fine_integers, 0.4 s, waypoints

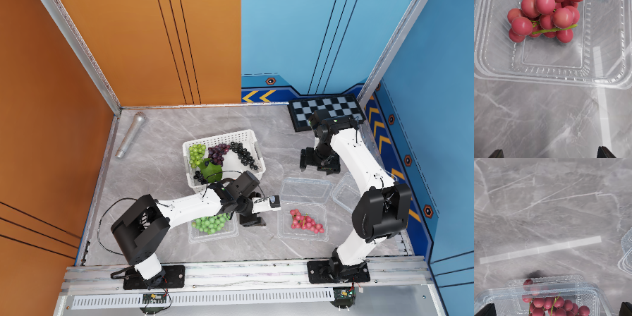R 308 -250 159, -1 0 -100, -21 -98 1, 82. L 182 -63 76, -7 -61 -79, -100 4 5, 61. Camera -107 22 976, 50 0 -86, -3 -100 -1
30782,-25007,15898,31198,-3273,-95,8225,18177,-6305,7605,18041,-18434,5544,6125

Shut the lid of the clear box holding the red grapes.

30781,-25029,15905,31187,-3274,-85,8239,18513,-7331,10402,16348,-18026,7016,6046
